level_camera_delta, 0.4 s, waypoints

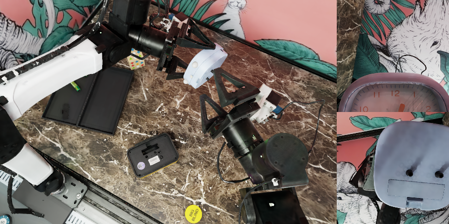R 87 416 196, -44 3 90, -14 99 -10, 95. L 74 450 280, 94 18 -29, 23 -96 15, 92. Camera 753, 0 94 33, 100 0 0

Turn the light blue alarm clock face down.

R497503506502501500501 L494471492507504492459
